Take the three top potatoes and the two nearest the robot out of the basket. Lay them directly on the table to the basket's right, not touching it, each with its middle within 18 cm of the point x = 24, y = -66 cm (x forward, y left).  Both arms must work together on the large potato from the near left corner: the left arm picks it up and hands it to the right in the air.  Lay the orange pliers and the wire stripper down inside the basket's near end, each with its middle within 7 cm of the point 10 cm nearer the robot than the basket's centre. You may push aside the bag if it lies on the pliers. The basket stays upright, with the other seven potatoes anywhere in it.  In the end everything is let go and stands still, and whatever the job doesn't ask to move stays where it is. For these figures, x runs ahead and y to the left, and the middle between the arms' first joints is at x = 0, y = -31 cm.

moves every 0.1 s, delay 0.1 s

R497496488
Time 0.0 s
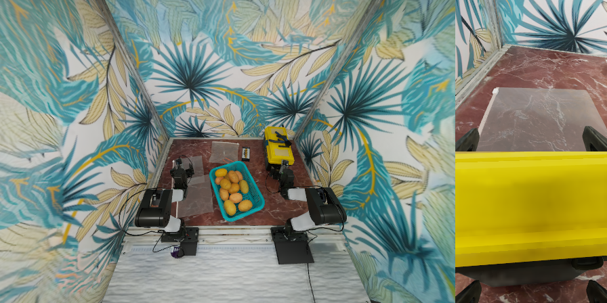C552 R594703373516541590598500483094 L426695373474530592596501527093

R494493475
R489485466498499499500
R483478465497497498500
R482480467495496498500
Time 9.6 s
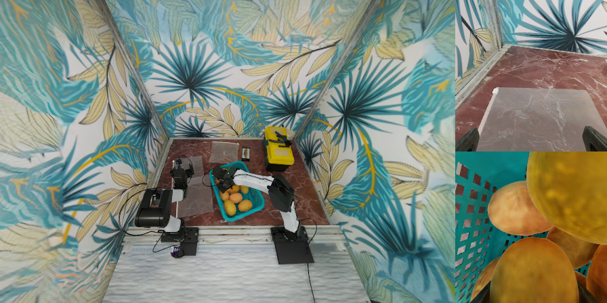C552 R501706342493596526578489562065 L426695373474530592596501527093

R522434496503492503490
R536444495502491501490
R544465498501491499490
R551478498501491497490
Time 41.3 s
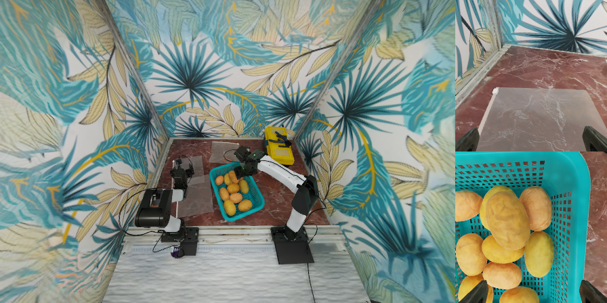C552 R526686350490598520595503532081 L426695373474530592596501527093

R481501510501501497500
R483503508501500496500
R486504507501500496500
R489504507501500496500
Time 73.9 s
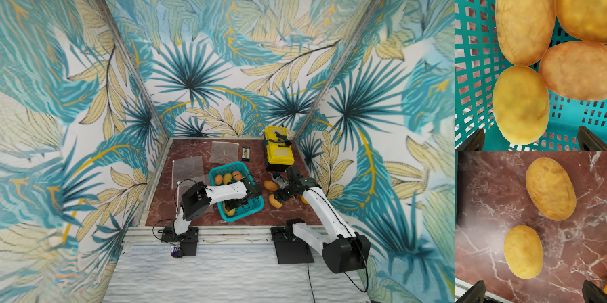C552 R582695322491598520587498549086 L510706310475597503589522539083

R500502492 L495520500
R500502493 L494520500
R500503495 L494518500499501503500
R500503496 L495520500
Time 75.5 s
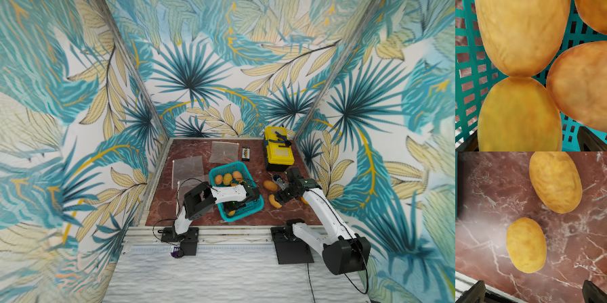C552 R582696320492598517587499549086 L508716309471596502589526538083

L505507504
L504505503
L503503502
L502502502
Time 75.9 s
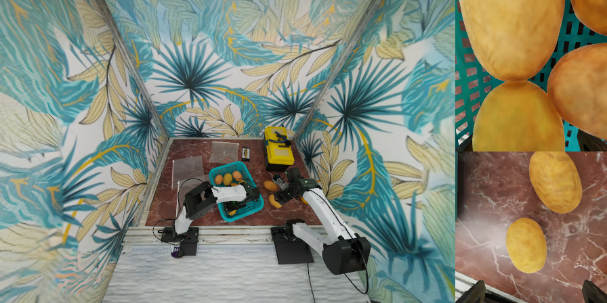C552 R582696320491598518587499549086 L509717309473596502589524538083

hold
hold
L497499499
L497499499
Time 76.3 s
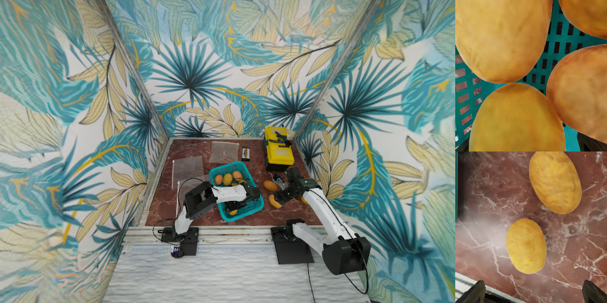C552 R582696320491598518587499549086 L510718310475597503590522538083

L497499499
L497499499
L497499499499500502460
L497498499499500502460
L500499500500500500460
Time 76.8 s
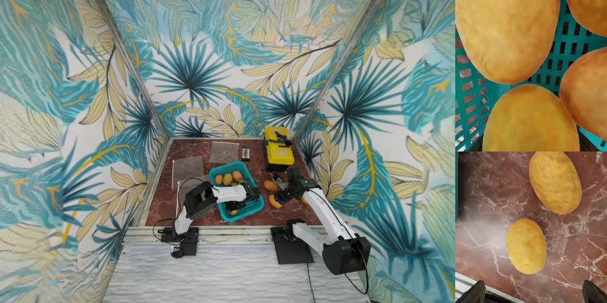C552 R582696320491598518587499549086 L509718310473596502589524538066

L501499500500500499460
L501499500500500499460
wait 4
R497496501501502503507 L503485500
R495492503503505507507 L504471500
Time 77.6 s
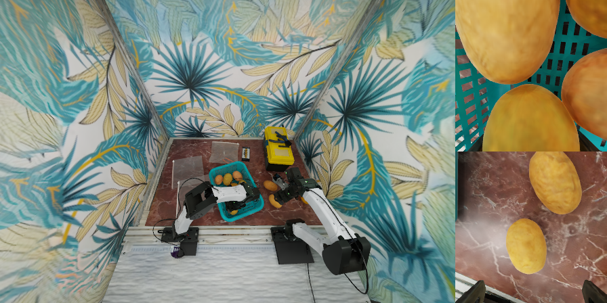C552 R582696320491598518588499548089 L509718310474596502590524538066

R492488505506507511500 L506457499500499496490
R490484507508509513500 L502447497499499494490
R488482507509509514500 L498443494498499493490
R487483508509510515500 L495438493497499490490
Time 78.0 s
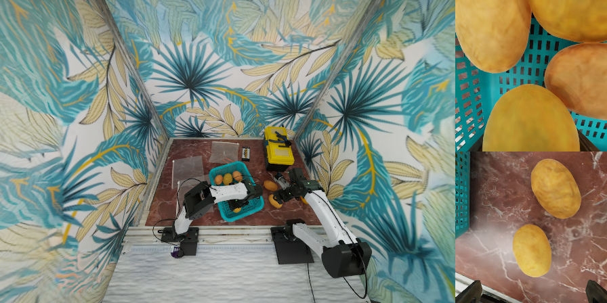C552 R580693321484596523590505543092 L515711311481598504591516539066

R487482509509511516500 L494437494496499487490
R488484508508510514500 L493445493496499488490
R487484509508511515500 L500450500496500486490
R486483509509512517500 L508454507495500483490
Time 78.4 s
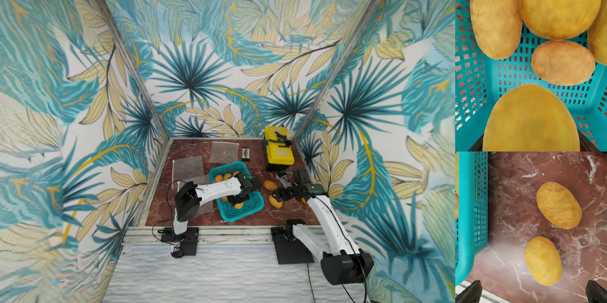C552 R576689322473590534593516533092 L517695313497600503591501541066

R488486509508510514500 L508464506496500485490
R488484510509510515500 L513467512496501483490
R487483511510511517500 L519468515497501480490
R489485510509510514500 L519470513498502481490
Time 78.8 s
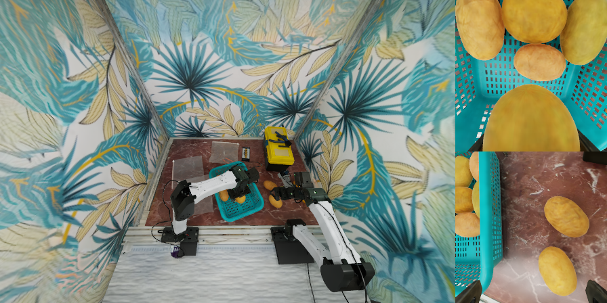C552 R573686324465583543593527524092 L521689319512599500590490543066

R489483511509510514500 L523473518499501480490
R489482512510510515500 L527475519498502479490
R489484512509510514500 L529475520498502479490
R487482512510509515500 L533476526499502478490
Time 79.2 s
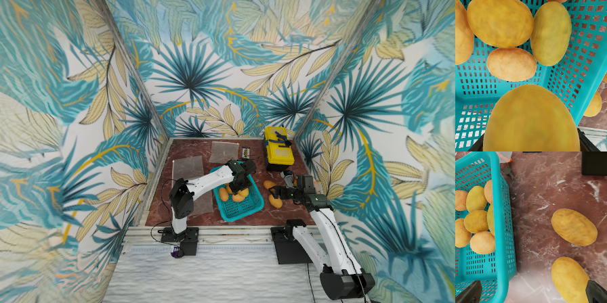C552 R571683325460575553591538516092 L526685328528596500586475545066

R485478514511510516500 L535480526498502478490
R486477514511510515500 L535481523498502479490
R486477515511511515500 L536479525498502477490
R488477517511513515500 L538475526499503475490
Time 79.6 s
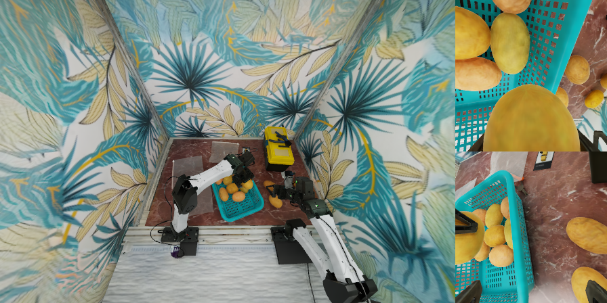C552 R566680326454565560587548513092 L533684336541591500581464546066

R490477517511513514500 L537473525499503476490
R492477518511514513500 L536472524500503476490
R495477518511513512500 L534472520500503478490
R496478517511513511500 L531472516500503480490
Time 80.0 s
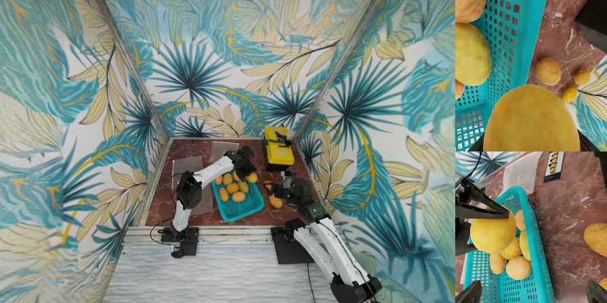C552 R561677328451556567580559509092 L540683346555583499573452548066

R499479515510512510500 L528472513500503481490
R499480513510510508500 L525473510500503483490
R501481512509509506500 L520473506500503485490
R499482512509508507500 L517474503500503488490
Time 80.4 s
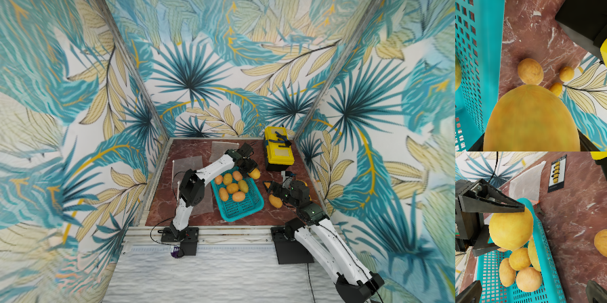C552 R559675330452549573576565506092 L546682351563577499568445548066

R498482512510509508500 L513475500500503489490
R497481512510509509500 L512476498500503491490
R497479512510510509500 L510477497500502491490
R498477513511510509500 L510478498500502492490
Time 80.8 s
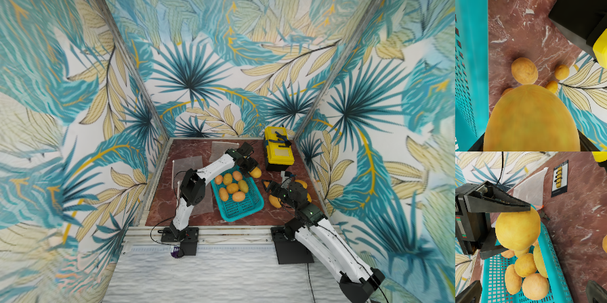C552 R557674332453544577572569504092 L547681352566575499566443548066

R499479511510509508500 L510478497500502492490
R502482510508508506500 L508479498501502493490
R504483508507506504500 L506484498501502495490
R504485507507505503500 L503489498501501497490
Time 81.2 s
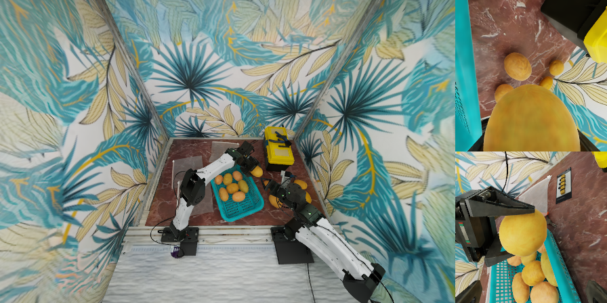C552 R556672333455539580569572504092 L549678352569572498564440548066

R503486506506504502500 L501493498
R503487505506504502500 L500495499
R502489504505502502500 L500496499
R501491502504501501500 L499496499
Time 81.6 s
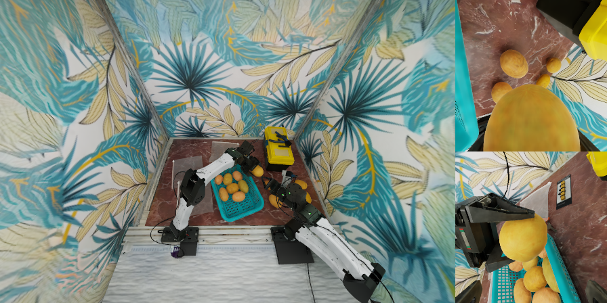C552 R557670334457535583568573504092 L550677352570571497563439547066

R500495501 L499496499
L499496499
L499496500
L499496500
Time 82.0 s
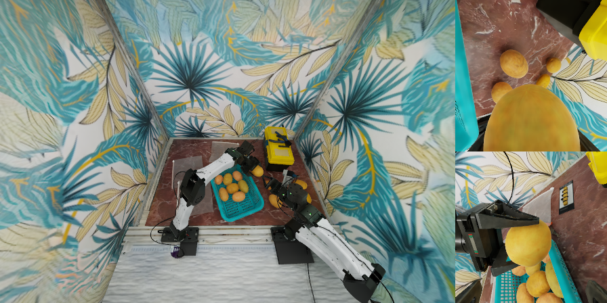C552 R557669335457533584567574505092 L550677352570571497563439547066

L499497500
L499498500
hold
hold
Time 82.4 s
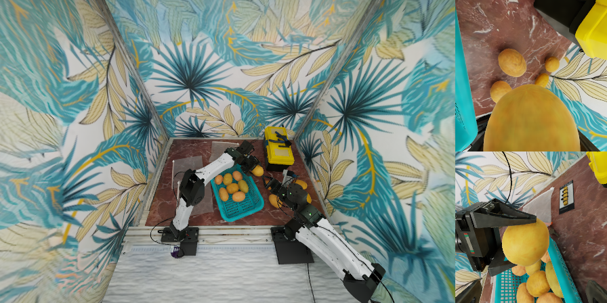C552 R557669335457533584567574505092 L549675352571570498563438547066

L499502500
L499502500
L499502500
L499502500
L499502500
L499502500
L500502500
L500502500
L499502500
L499502500
R491502512 L499502500
R482504524 L500502500
R480503526
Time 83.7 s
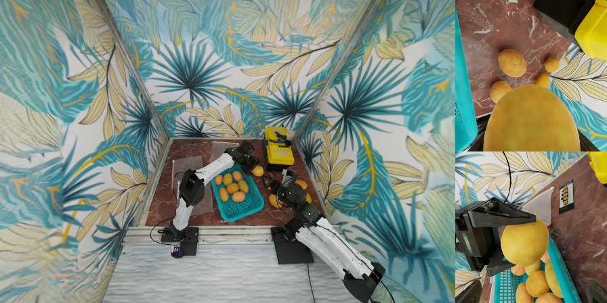C552 R555671337457536583569572504092 L549676352571571498563438547066

R482498528502501503500
R486489527506502505500
R488485528508502506500
R493485521507502505500
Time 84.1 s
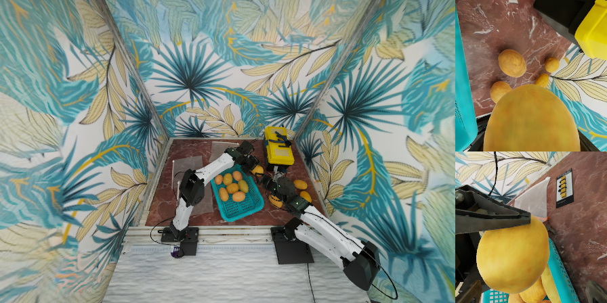C552 R549676344457540581571571502092 L549676352571571498563438547066

R495486519506502505500
R495486516506501505500
R495489517505502504500
R496492515504502503500
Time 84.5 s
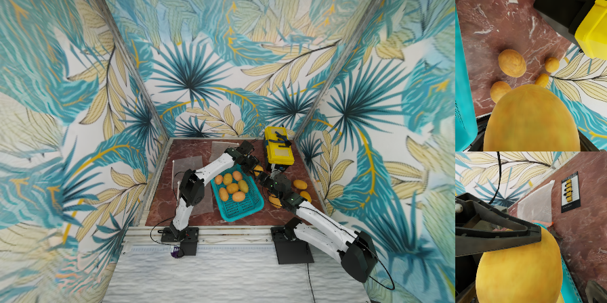C552 R547677348457539582570571503092 L549676352571571498563438547066

R497491514504502503500
R497490514504501503500
R497491514504501503500
R498492513503501503500
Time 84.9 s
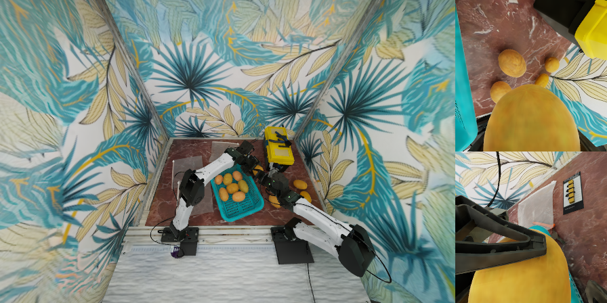C552 R545677351457538582570572503092 L549676352571571498563438547066

R499492510503501503500
R500491508503501503500
R501491506503501502500
R502492506503501502500
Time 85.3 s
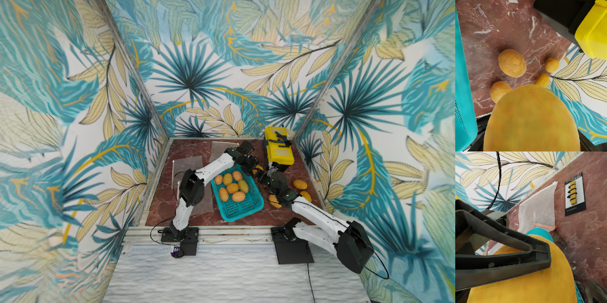C552 R545677352457537582569572504092 L549676352571571498563438547066

R502492506503502502500
R502493506502502502500
R501494504
R501496503
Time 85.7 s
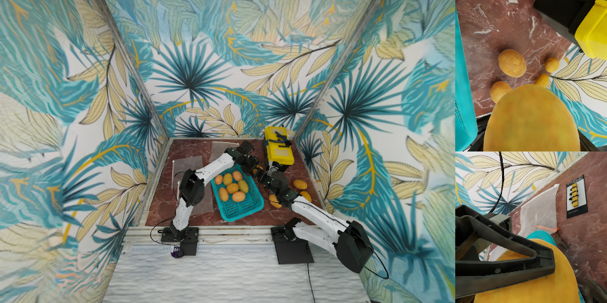C552 R545676353457536583568573504092 L549676352571571498563438547066

R501498501
hold
R501500500500500500460
R501500500500500500460
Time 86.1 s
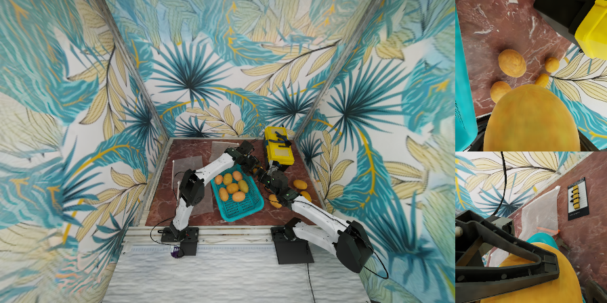C552 R545675354457535583568573505074 L549676352571571498563438547066

R500500500500500500460
R500500500500500500460
R500500500500500500460
R500500500500500500460
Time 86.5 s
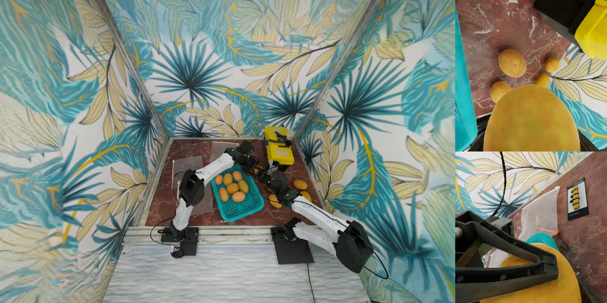C552 R545675354457535583568573504071 L549676352571571498563438547066

hold
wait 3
L500501500499500500529
L500501500499500500529
L500501499499500500525
